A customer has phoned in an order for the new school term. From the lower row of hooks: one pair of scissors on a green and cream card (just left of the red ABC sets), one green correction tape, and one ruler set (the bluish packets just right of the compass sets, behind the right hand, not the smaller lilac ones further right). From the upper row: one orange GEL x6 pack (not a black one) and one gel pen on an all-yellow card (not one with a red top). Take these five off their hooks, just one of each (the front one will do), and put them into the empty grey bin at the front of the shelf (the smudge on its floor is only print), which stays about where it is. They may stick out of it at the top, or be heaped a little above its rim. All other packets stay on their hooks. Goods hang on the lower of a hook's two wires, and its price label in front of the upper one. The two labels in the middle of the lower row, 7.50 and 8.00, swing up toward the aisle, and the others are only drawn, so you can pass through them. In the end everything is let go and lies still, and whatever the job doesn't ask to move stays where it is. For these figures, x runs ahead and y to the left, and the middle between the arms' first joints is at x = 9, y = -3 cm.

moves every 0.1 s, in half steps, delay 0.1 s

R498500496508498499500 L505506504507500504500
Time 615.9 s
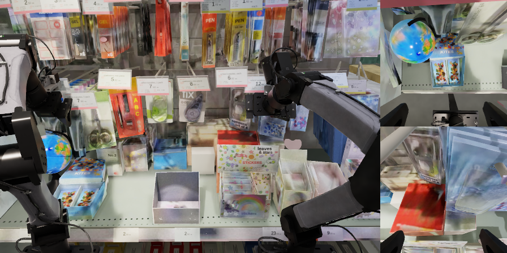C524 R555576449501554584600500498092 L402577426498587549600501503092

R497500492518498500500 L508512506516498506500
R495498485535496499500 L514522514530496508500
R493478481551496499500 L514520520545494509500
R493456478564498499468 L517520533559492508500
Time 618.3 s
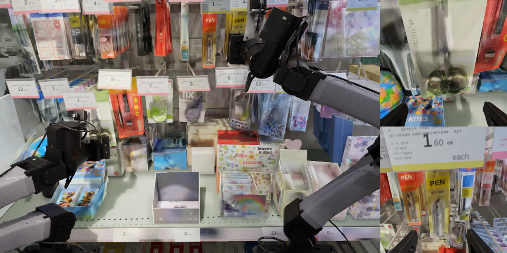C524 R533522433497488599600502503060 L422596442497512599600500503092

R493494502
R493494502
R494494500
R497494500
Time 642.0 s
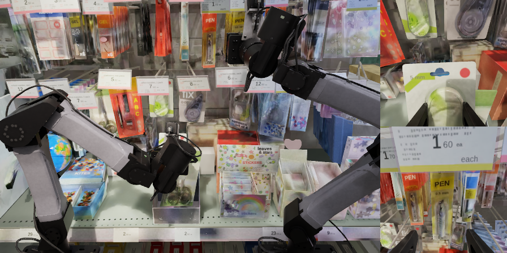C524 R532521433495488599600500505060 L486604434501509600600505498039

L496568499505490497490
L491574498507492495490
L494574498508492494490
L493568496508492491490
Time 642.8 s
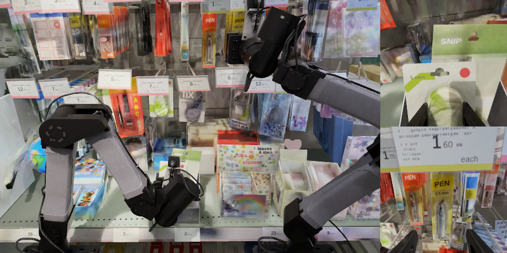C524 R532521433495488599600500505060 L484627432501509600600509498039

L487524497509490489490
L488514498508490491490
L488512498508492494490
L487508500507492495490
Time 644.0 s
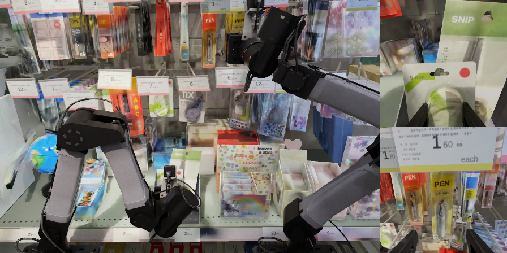C524 R532521433495488599600500505060 L482631432497505600600503503039

hold
hold
hold
hold
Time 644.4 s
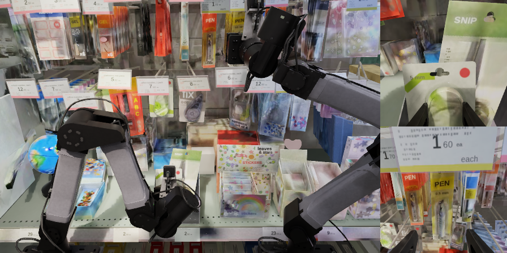C524 R532521433495488599600500505060 L482631432497504600600504503039

L504498501
L506498500
L504498501
hold
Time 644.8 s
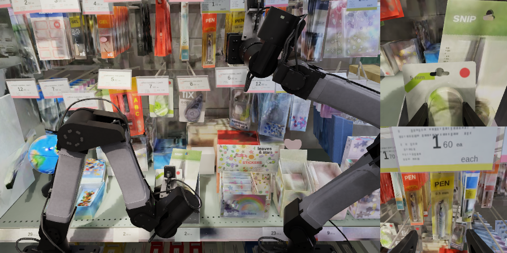C524 R532521433495488599600500505060 L482631432496505600600504503039

hold
hold
L503498500498502499514
L503498500498502499512
L503498500498502499511
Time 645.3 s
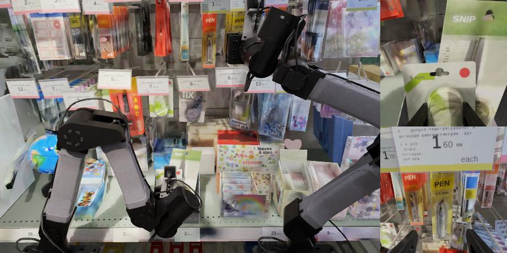C524 R532521433495488599600500505060 L482631432496505600600504503050

hold
hold
hold
L504498495
L505498488
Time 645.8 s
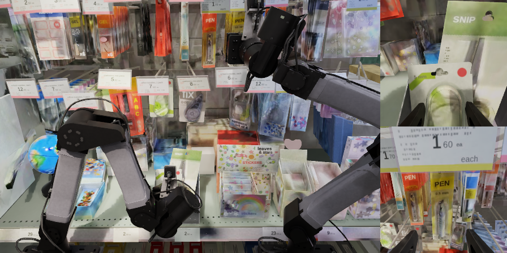C524 R532521433495488599600500505060 L482631432496505600600504503050

L507494480498506499500
L506492471498508499500
L500486469499508502509
L499478467499508502509
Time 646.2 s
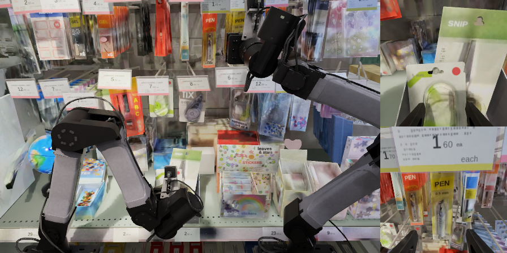C524 R532521433495488599600500505060 L484630428500506600600503499054

L495452475493506502505
L491432482490506502500
L477402496483506504500
L465388504479508509500
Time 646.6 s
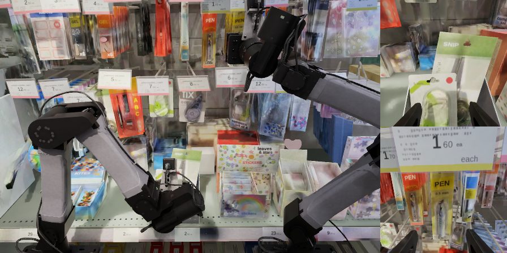C524 R532521433495488599600500505060 L485618425504509600600497496058

L450376510478510513500
L443372512479512516500
L432374515486510522500
L430376514491510526500
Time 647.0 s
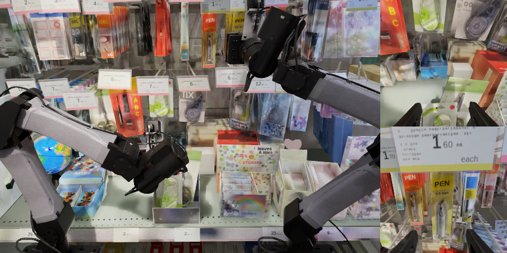C524 R532521433495488599600500505060 L477592426510516598599488492058

L429378513499506528500
L427374511504502527500
R500486506 L420376511509498523500
R498474512 L413374510512496523500
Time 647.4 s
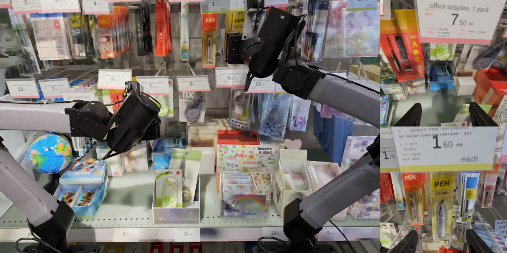C524 R532521433496488599600500505060 L467571428511515598599490491058

R500452521500504500500 L404378508513494522500
R495434527 L401374505513492522500
R491434532500500497500 L411370509514488520500
R487442534500498494500 L420370511513486519500
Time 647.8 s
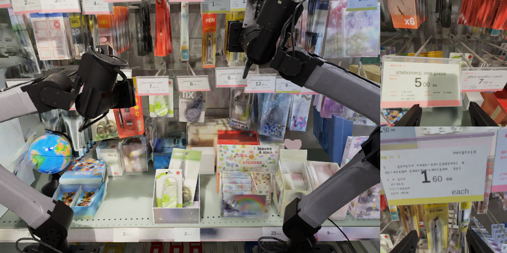C524 R534512437502487599600503499060 L450546429508508599599491493058

R487462534498496493500 L440376518512486520500
R484476534498494493500 L455380522510488519500
R484490531498492493500 L483408533507490519500
R484496528497492495500 L509432539504496520500
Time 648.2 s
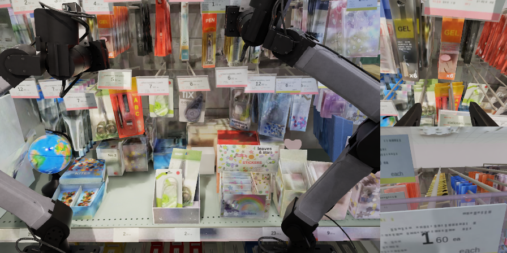C524 R532507444504487599600500496060 L435524432495500600599491505058

R489494519498490499500 L527462536503504518500
R491492513500492500500 L532474533501508511500
R492494506500492500500 L530484520502510507500
R490494502500492500500 L527484512502510501500
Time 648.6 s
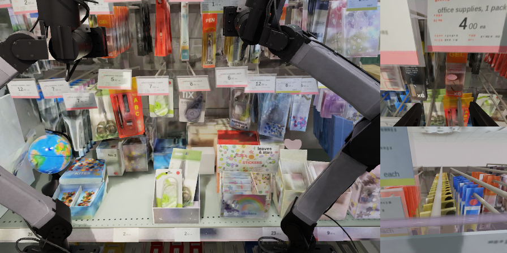C524 R532507447503488599600500497060 L435520436492500600600499508058

R492494501500494500500 L525490508502510501500
R494492500 L523490507503508500500
R494492500 L523494509502508501500
R497494500 L522496508502508501500
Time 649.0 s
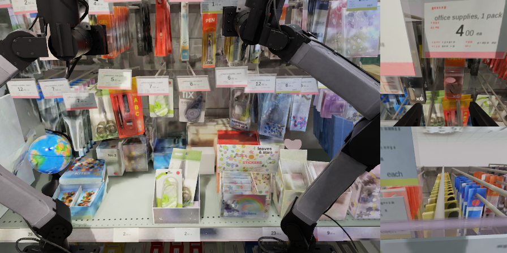C524 R531507447501488599600499499060 L436519436494500600600499506058

R497496500 L519496508501506498500
L515494505
L507494504
L502494501
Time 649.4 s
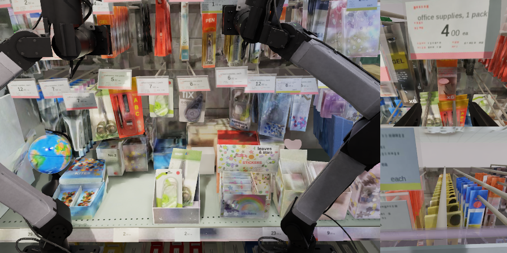C524 R531506447500488599600499500060 L439519437497500600600500503059

L496494499
L494496498
L496498499
L496500499
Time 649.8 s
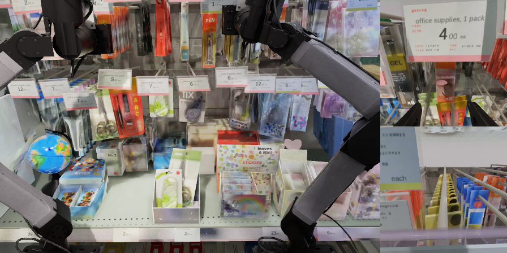C524 R531506447500488599600499500060 L439519437497499600600499503059

L496500499
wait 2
R501500498500500500460
R500500500500500500460
R501500498500500500460
R500500500500500500465
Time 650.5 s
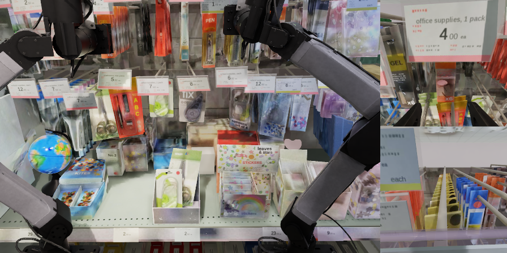C524 R531506447500488599600500500036 L439519437497499600600499503059

R500500500500500500465
R500500500500500500465
R500498494
R501494490
R503490481
R504486474
R504488464
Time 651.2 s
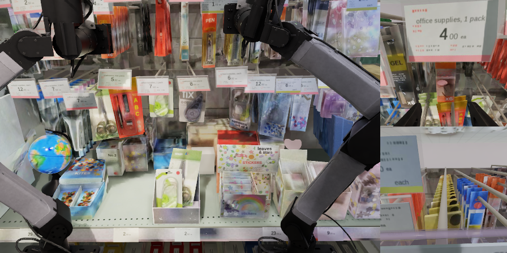C524 R530505445498487599600501502036 L439519437497499600600499503059

R508490460
R514494456500506497490
R516494453
R515498460
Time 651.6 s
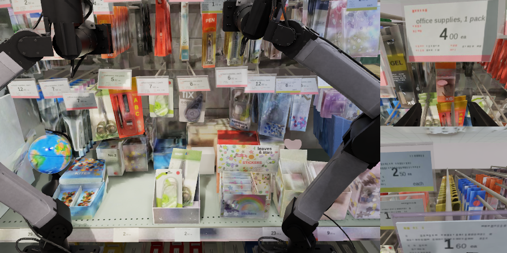C524 R529504439497488599600499503036 L439519437497499600600499503059

R520500470500508500490
R524498481500508503490
R522498487502506504490
R519498493502504504490
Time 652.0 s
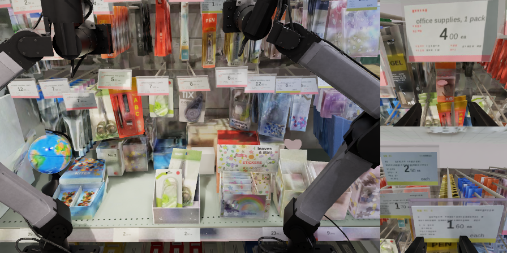C524 R529504436499489599600497501036 L439519437497499600600499503059

R516498493
R514498493
R514498493
R511500493
